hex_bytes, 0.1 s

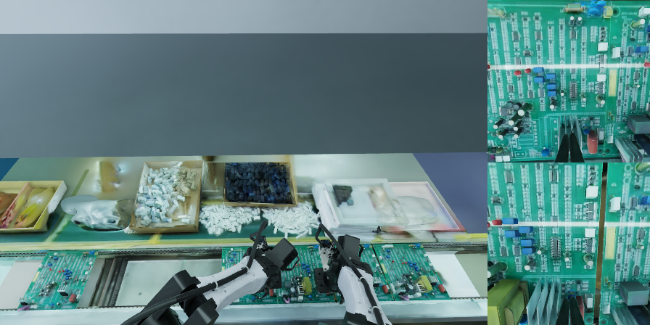R 263 842 284, 1 97 23, 100 -2 4, 0. L 63 822 290, 4 96 29, 100 -5 3, 0. Camera 947, 0 72 69, 100 -1 0

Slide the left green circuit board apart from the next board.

7FE7EA8027F27F6805FFF7FF7F37FF7FB8027F8FFF
